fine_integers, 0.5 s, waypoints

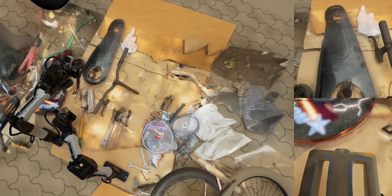R 211 227 113, 31 69 -66, 91 -41 -1, 69. L 556 258 267, 89 -3 -45, -3 -100 0, 81. Camera 374 -357 1244, 18 9 -98, 45 -90 0
21055,22724,11281,-21080,-13543,-9557,6898,55626,25825,26674,26561,-433,16374,8128

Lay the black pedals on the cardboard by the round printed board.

21630,24254,7879,-21186,-13585,-9437,2834,55614,25825,26688,26557,-435,16380,8141
